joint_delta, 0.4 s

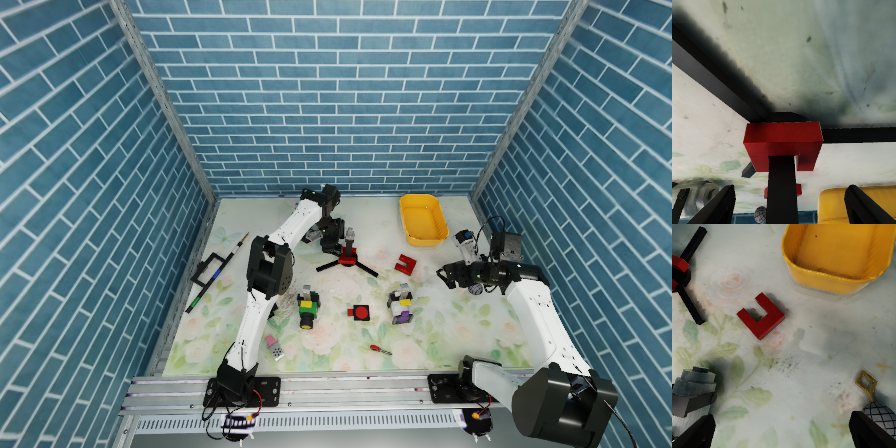R joints -12 63 52 -47 -22 -22, 282 -299 162, 55 27 -79, 32 -94 -9, 90. L joints -25 140 131 -72 22 -110, 432 29 76, -3 -40 -91, 99 -12 2, 75. Camera -127 61 877, 64 -2 -77, -2 -100 1

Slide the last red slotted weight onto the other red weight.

R389733403762174147495 L507500507478492510501
